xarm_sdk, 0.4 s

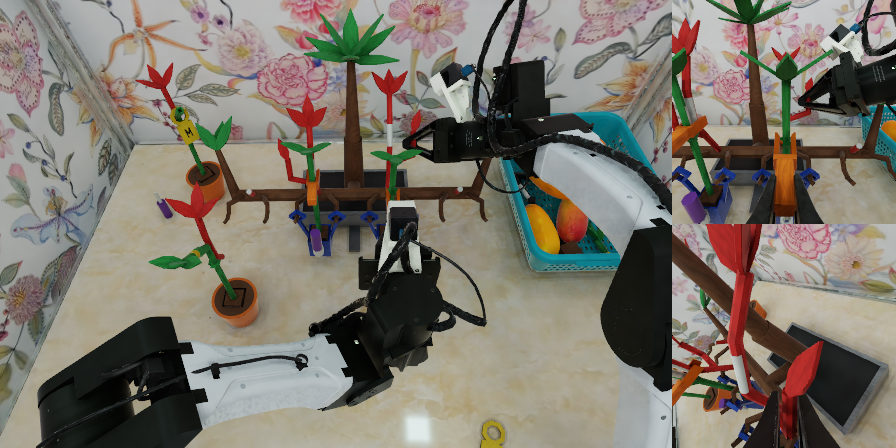R 535 -83 206, 41 80 -44, 57 -60 -56, 9. L 357 -44 219, 100 1 -2, 1 -100 -1, 13. Camera -2 -1 710, 59 7 -80, 4 -100 -5
right.set_servo_cartesian([535.1, -83.5, 205.9, -128.4, -44.5, 1.9])
right.set_gripper_position(82)
left.set_servo_cartesian([356.6, -43.6, 218.8, -162.1, -88.7, -17.6])
left.set_gripper_position(123)

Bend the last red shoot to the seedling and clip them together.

right.set_servo_cartesian([538.4, -82.0, 236.1, -129.0, -58.6, 0.5])
right.set_gripper_position(0)
left.set_gripper_position(0)
